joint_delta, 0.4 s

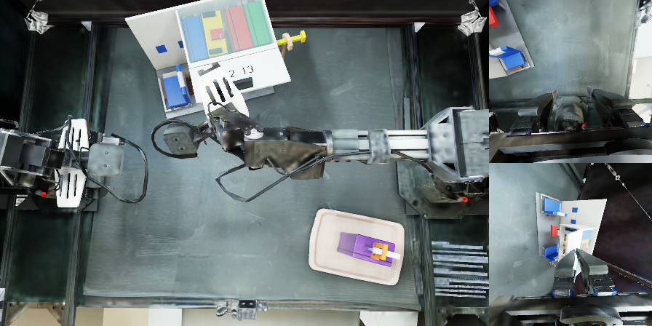R joints 0 20 -21 -46 69 -18, 138 68 263, 67 37 -65, 57 31 76, 0. L joints -10 -42 40 3 75 -11, -16 278 205, 0 -30 -95, -100 0 0, 62. Camera -112 0 867, 17 1 -99, 1 -100 -1

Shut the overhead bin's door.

R551513622326488734500 L500500500500500500501
